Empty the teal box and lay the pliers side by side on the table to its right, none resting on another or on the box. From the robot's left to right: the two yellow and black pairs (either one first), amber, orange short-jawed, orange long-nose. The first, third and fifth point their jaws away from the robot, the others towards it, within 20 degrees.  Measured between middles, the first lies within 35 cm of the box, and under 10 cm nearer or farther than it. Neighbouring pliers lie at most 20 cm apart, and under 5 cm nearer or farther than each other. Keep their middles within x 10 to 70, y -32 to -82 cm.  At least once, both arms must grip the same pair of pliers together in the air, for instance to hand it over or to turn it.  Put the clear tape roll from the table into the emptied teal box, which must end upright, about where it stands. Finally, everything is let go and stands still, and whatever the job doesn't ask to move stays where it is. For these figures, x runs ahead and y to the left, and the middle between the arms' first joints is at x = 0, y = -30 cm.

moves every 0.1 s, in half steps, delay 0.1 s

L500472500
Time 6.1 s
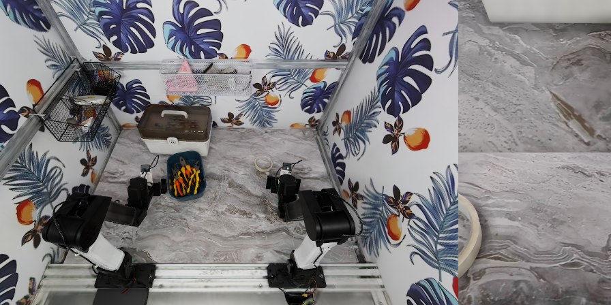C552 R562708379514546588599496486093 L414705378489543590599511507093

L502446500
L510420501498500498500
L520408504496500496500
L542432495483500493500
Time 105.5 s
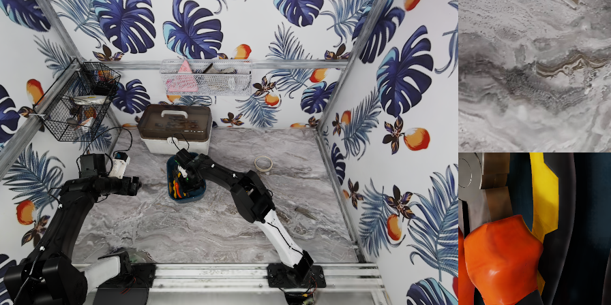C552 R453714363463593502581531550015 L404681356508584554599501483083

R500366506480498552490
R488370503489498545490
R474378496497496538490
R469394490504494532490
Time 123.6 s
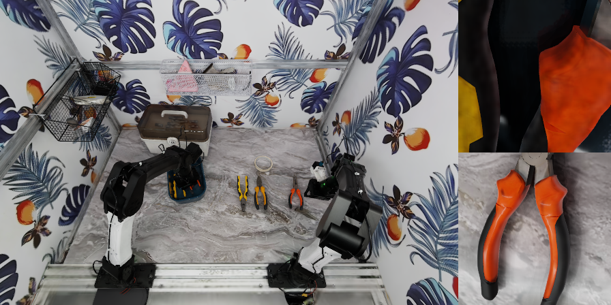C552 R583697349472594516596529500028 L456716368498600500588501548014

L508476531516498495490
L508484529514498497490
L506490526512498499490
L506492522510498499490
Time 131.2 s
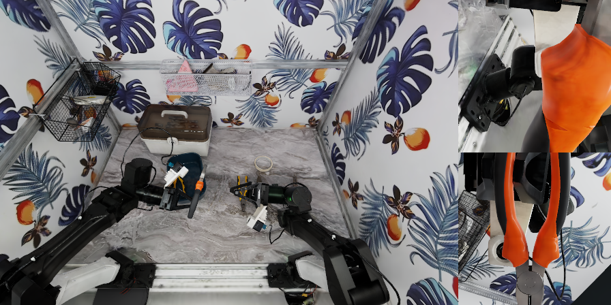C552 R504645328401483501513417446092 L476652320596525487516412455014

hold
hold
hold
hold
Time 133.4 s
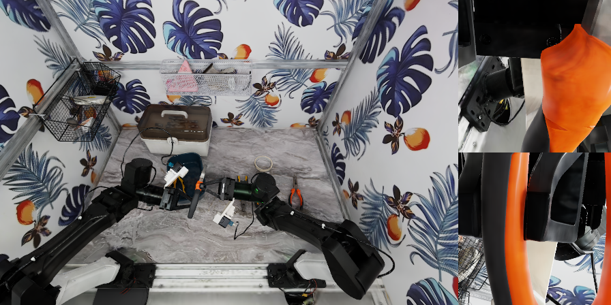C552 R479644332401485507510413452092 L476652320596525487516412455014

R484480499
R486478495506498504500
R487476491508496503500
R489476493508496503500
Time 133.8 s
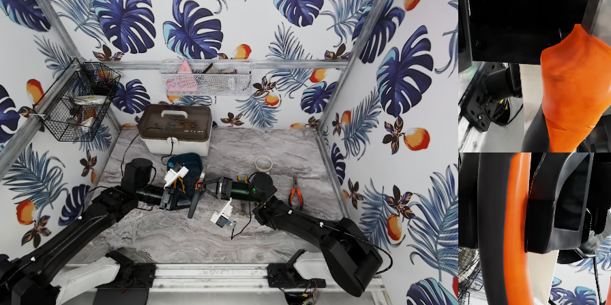C552 R477643332401485507509413451092 L476652320596525487516412455014

R492478495506496504500
R496482496506496504500
R496482496504496504500
R496480496504496504500
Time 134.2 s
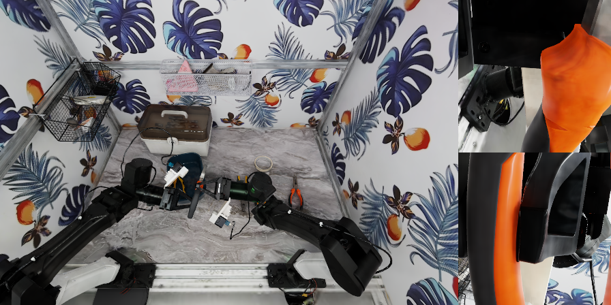C552 R476643332401485507510414450092 L476652320596525487516412455014

R498478494506496504500
R498482494504496504500
R500490494
R500496494
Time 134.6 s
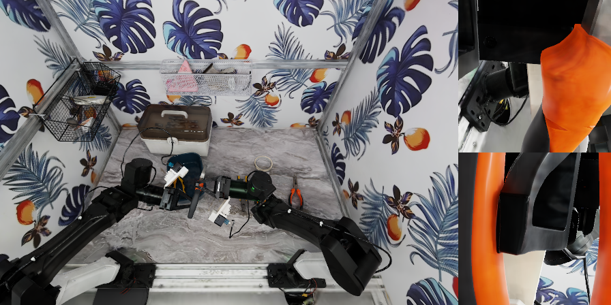C552 R476641332402484506511415449092 L476652320596525487516412455014

R500496496
R500496496
R500496498
hold
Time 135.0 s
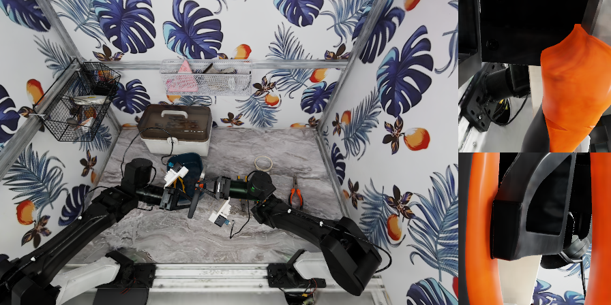C552 R476641331401484505511415449092 L476652320596525487516412455014

hold
hold
hold
hold
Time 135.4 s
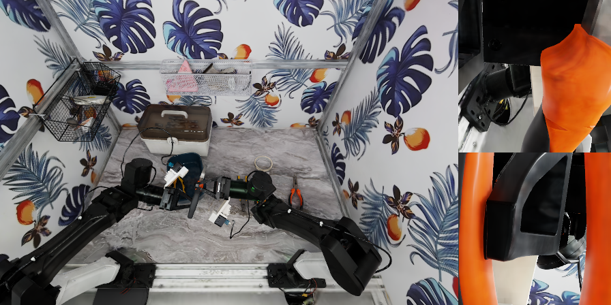C552 R476640331402483505512415449092 L476652320596525487516412455014

R500500502500500500460
R500500502500500500460
R500500500500500500460
R500500500500500500460
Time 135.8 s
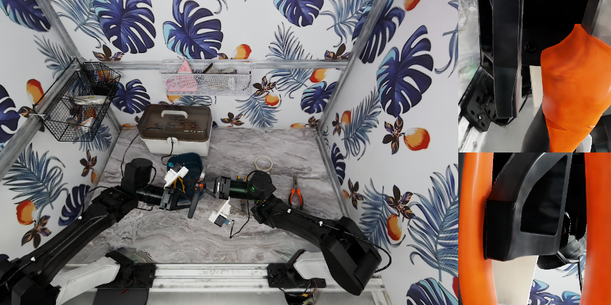C552 R476640331402483504512415449049 L476652320596525487516412455014

R500502500500502498460
R500502502500502498460
R500502500500502498460
hold
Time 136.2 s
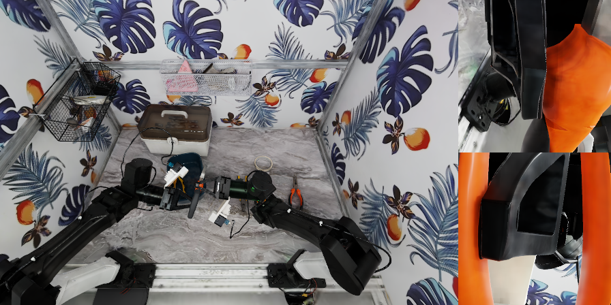C552 R476640331402483504512415448044 L476652320596525487516412455014

hold
hold
hold
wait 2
R500504502
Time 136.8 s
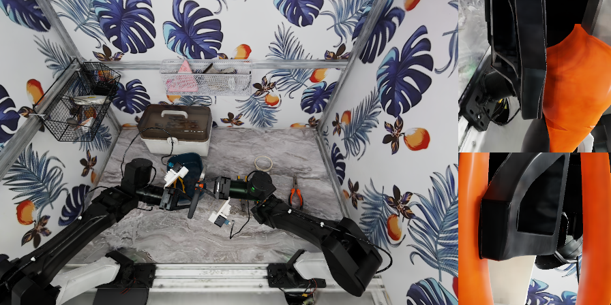C552 R476640331402483505512415448044 L476652320596524487516412455014

hold
L500500502500500502514
L500500502500500502514
L500500502500500502512
R502490500502500506490
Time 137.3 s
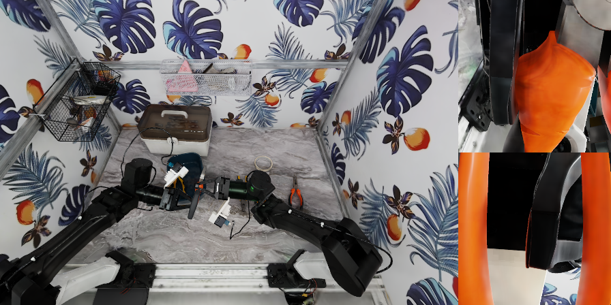C552 R475642331401486505510414450044 L476652320596524487516413454026

R502488500504500506490
R502488500504500506490
R530496500498500504490 L474496506
R558506500494502502490 L449494512496498504500
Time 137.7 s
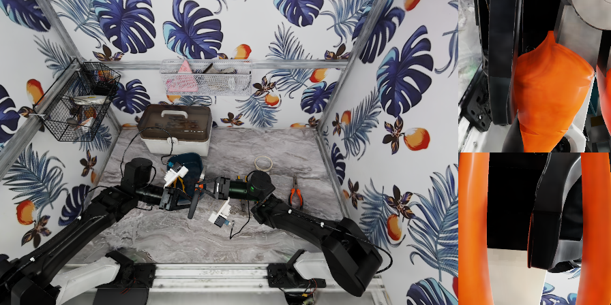C552 R476641331401485505510414449044 L476652320596525487516413453026

R572520502480506500490 L432500523495494510500
R572520500468508498490 L432510523491492517500
R543504491474502500490 L454524506487498517500
R531504492470502500490 L466538505482496521500
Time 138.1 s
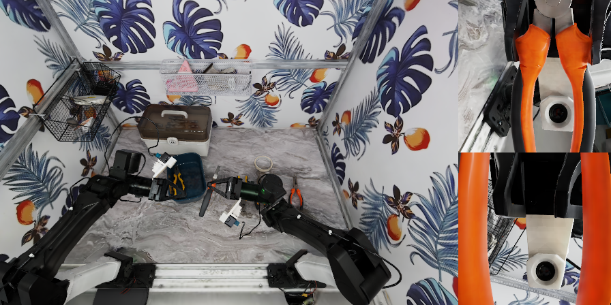C552 R486645334402487514506410457044 L467648327595529494523415452027

R524512496468502498490 L475540508482492525500
R524520500466504497490 L476540522484486527500
R520514502474504496490 L479536518488488523500
R516510501476506498490 L481536517488488523500
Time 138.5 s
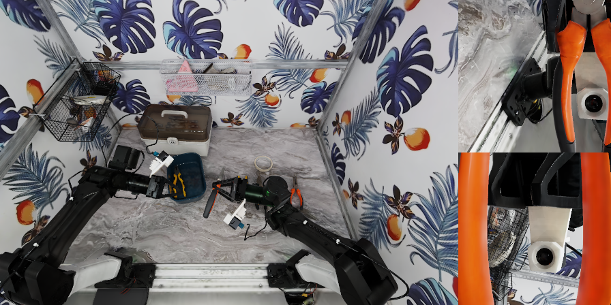C552 R489647333402490517504405469044 L464651330593537495532416456027

R516508501478506500490 L483534517488488521500
R516508503480506500490 L483532519488488521500
R516508503480506500490 L485532517487488519500
R514506503482506499490 L485532517487488519500
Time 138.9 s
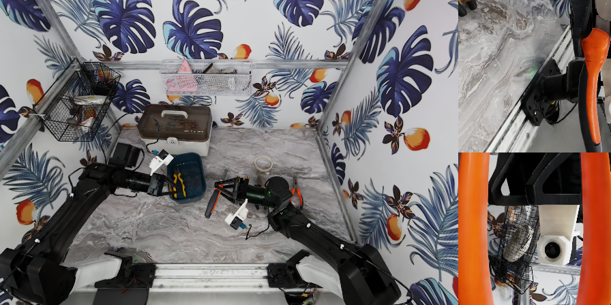C552 R491649334402493520502402478044 L462653332590544499540419458027

R514506501484506499490 L485530515485488517500
R514506501484506501490 L485530515485488517500
R512504501486504501490 L487526511485488513500
R510500499490502501490 L488524507487490511500
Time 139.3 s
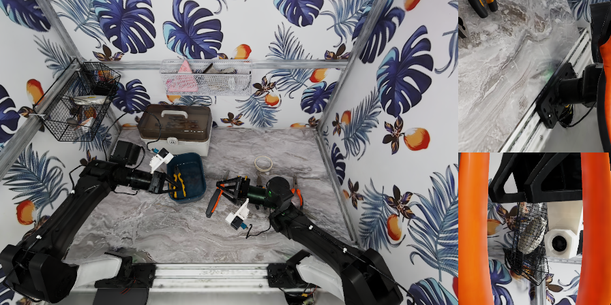C552 R492650335403496524501401485044 L461654335587549501545421459027

R508496497 L490522503487492509500
R508492495 L490520501488494507500
R506490496 L492518501488494507500
R506488496 L492518501488494505500
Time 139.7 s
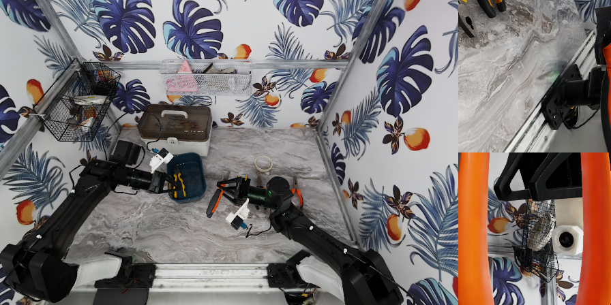C552 R492651335403497525500401489044 L461655335586551502548421461027

R504490496 L494516500490496505500
R502494496 L496512498492496503500
R502498496 L498508498494498502500
L498506496
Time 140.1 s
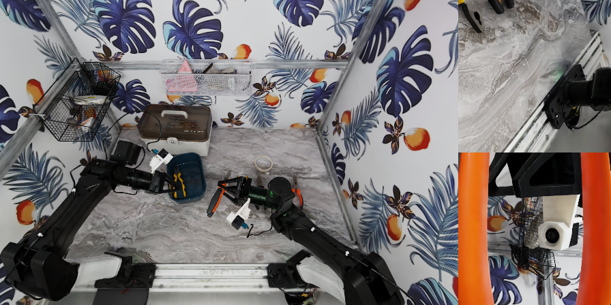C552 R493650335403496525501401489044 L460657336585553502550421465027

L500504496
hold
hold
hold
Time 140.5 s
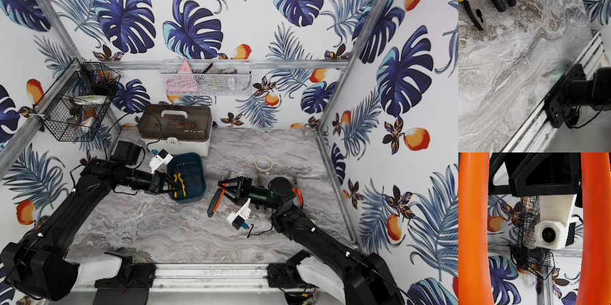C552 R493650334403496525501401489044 L460657336585553502551421466027

hold
R510512505486506499490 L491514519497492512500
R521522510470512498490 L483524541496484524500
R531532516458518497490 L477532560495478537500
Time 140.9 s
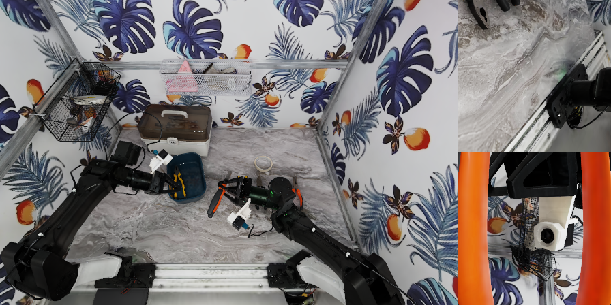C552 R493650334403496525501401490044 L460658336584554502552421467027

R534536521450522496490 L473530570495474540500
R536542523446526496490 L471528570495472544512
R536548523441526495490 L469528571495470544512
R536548523442528496490 L469530569496470546506
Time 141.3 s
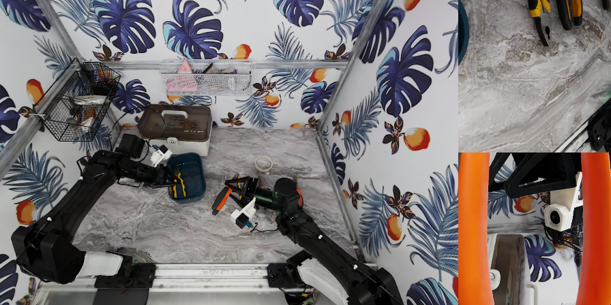C552 R499653336406503533500400509044 L456663345572569508569431477032

R536550523442528496490 L469532567494472547500
R536546521444528498490 L469532567494472547500
R536542521446528498490 L467530569494470549500
R536536519448530500490 L467530567494470549500
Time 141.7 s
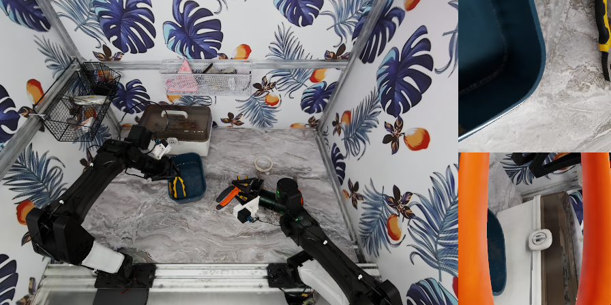C552 R505661339412517545502408539044 L451670357551585514586450492038

R536530519450530502490 L467530565496470548500
R536520519452530502490 L465530563494470549500
R536514521454532504490 L465530563494470549500
R536512521456532503490 L465530563494470549500
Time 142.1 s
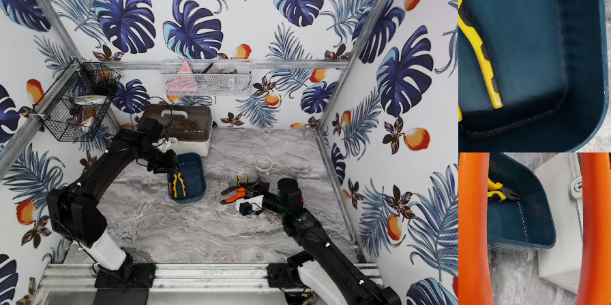C552 R511669341419530551508420559044 L448675366531594516595468504038

R536514519456532503490 L463530561494470549500
R536518519456532503490 L467524545495474542500
R534518519456534503490 L472516532495480535500
R534522519456534505490 L477508516496486526500
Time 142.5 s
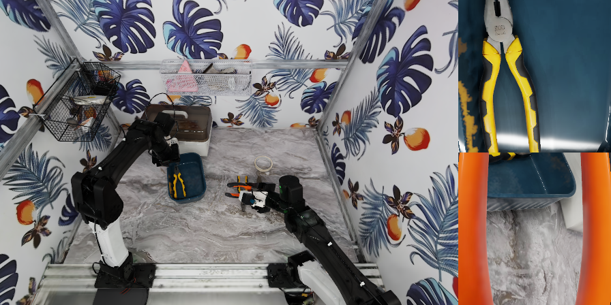C552 R517673344429543556522437575044 L443680378507599515598490519038

R536522519458536505490 L483502511498490520500
R536520521460536503490 L490502505499494516500
R534518521460536503490 L496500502499496512500
R534516521462536503490 L500500502501498508500
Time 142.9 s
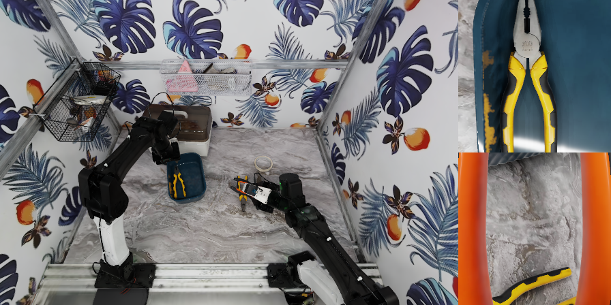C552 R523679346440556558537455582044 L441681380499599514597498525038

R536518521462538503490 L500498502500500506500
R536520521462540503490
R536520521464540503490
R536520521464540503490
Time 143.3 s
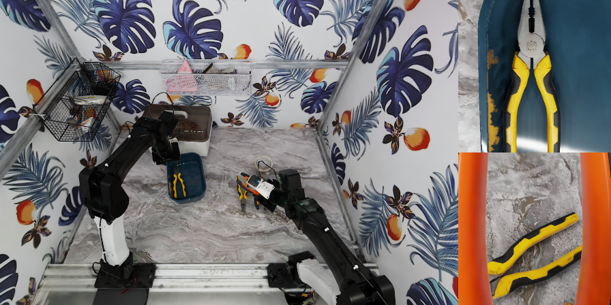C552 R529684348451567556554473580044 L441681380497599514597499525038

R538520519466542503490
R538520521466542501490
R538520519468542500490
R538520521468542500490
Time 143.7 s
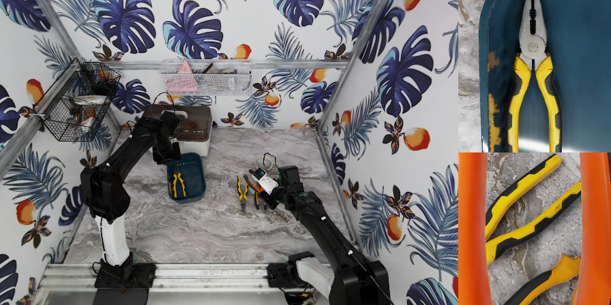C552 R535689350463577551570487570044 L441681380495599514597501525038

R538522519468542498490
R538524519468544498490
R540524519468544496490
R541526517468546496490
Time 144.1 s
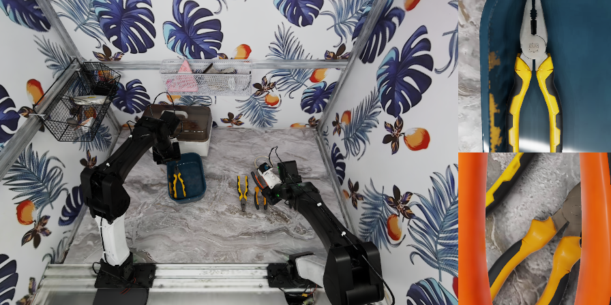C552 R541694353474586544584497554044 L441681380495599514597501525038

R541526517469546494490
R541528515469546494490
R541530513469546492490
R543532513469546490490
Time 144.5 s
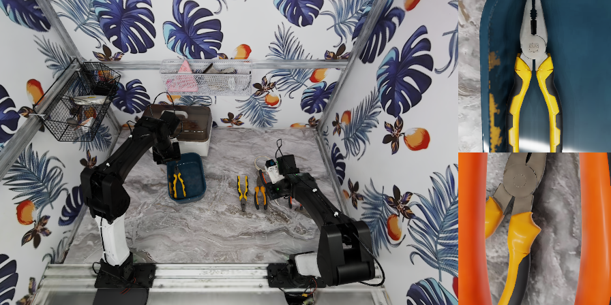C552 R547699356486593535594502533044 L441681380495599514597501525038

R545536513469546490490
R541546509471540490490
R534552503475532490490
R526550498479524492490
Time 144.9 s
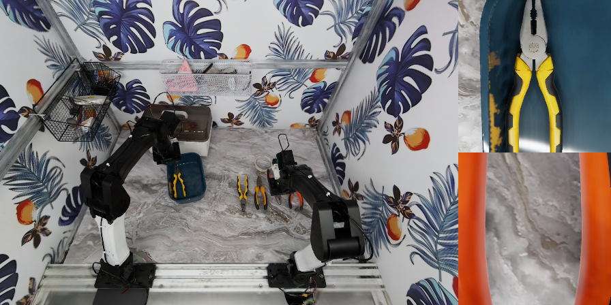C552 R552706358495597524599502510044 L441681380495599514597501525038

R516542499487514493490
R512534503494508494490
R508530503496504496490
R508528497496502496490
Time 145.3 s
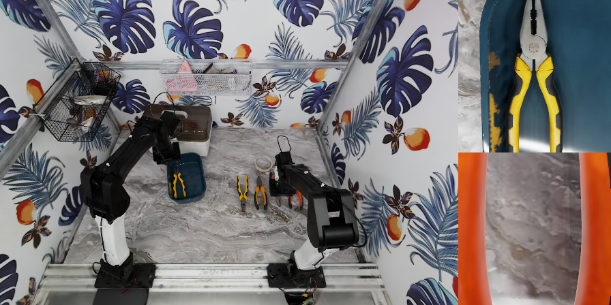C552 R554711359498598520600501502044 L441681380495599514597501525038

R507532489492500495490
R507532485492498495490
R507534487492498495490
R505534486492498497490
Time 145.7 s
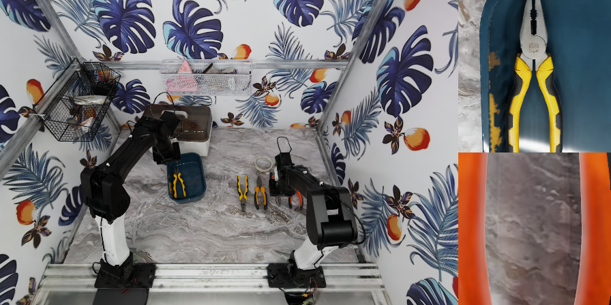C552 R555713360499598520600501500044 L441681380495599514597501525038

R505534488492498497490
R505528488492498497490
R505522488492498497490
R505516488492498497490
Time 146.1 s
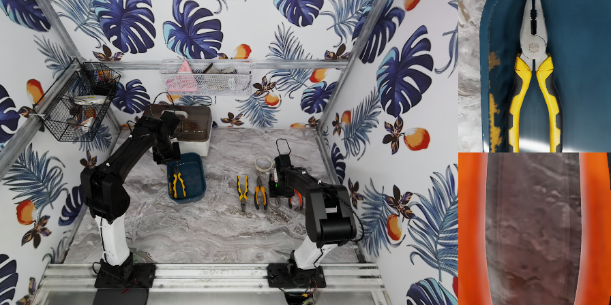C552 R555716360499598520600501500044 L441681380495599514597501525038

R505516486492498497490
R505514486492498497490
R505510488494498496490
R503506490496498496490
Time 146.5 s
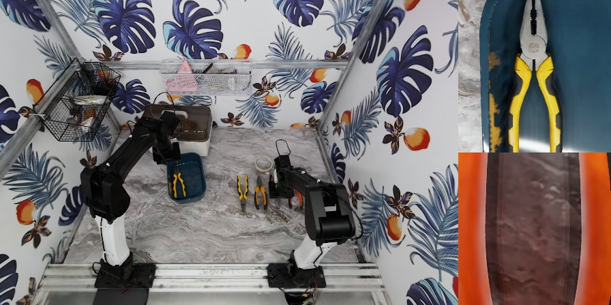C552 R555717359499598519600501500044 L441681380495599514597501525038

R503506492496498496490
R503506490496498496514 L511522489496500498493
R503506490496498496513 L524542476494500494493
R503506490496498496512 L531564463487500493500
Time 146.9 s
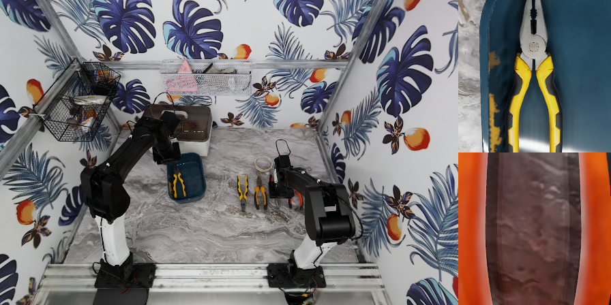C552 R555717359499598519600501500050 L441682379495599513597501525034

R503506490494498498500 L537570459487502493500
R501476490 L538564467491500493500
R499448490496498500500 L536566471493500492500
R492424507506496500500 L528572478493498492500
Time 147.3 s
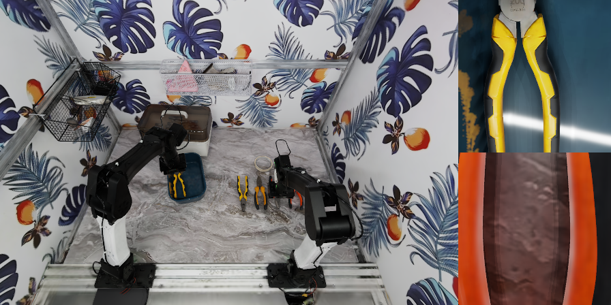C552 R555717359501598518600499500055 L446695373497600504597502524032

R486404525516494501500 L523578482496498494500
R476418548526492502500 L513576491
R463442565530490502500 L510574497
R468468549522490502500 L508550501
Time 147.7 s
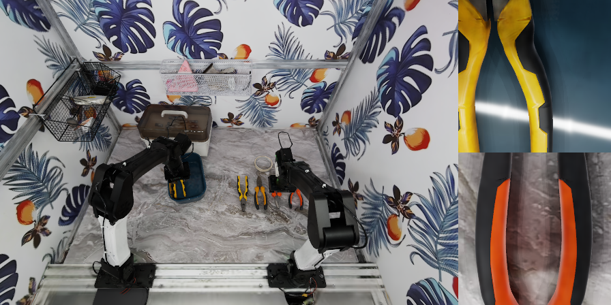C552 R554707363500597525600499502055 L448706370498600501597502524032

R465476565526490502500 L506538504
R464480579530492504500 L504532502
R462482581530492504500 L502532496
R462480577530492504500 L499532492
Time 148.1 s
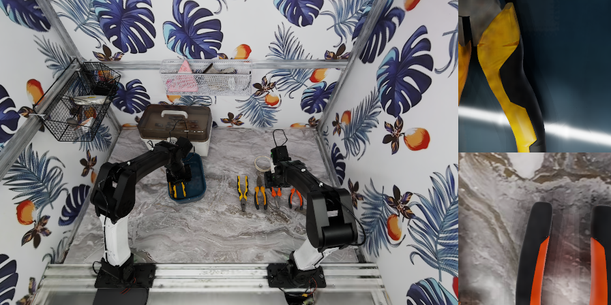C552 R551705368499595533600499506055 L449710371499600503597500524032

R468476573530492504500 L499530492
R469472569528494504500 L499526492
R473474562526494502500 L497524492
R476474554522494502500 L497520490
